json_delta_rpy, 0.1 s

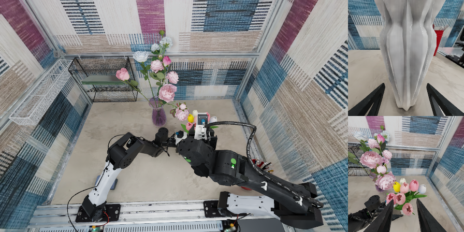R 234 -168 376, 97 -10 -22, -9 -99 7, 43. L 322 -171 61, -9 -99 -7, -100 8 2, 79. Camera -87 -60 857, 62 -2 -79, -3 -100 -1

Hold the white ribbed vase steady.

{"right": {"grip": 0.46}, "left": {"position": {"x": 0.0, "y": -0.7, "z": 0.0}, "grip": 0.85}}
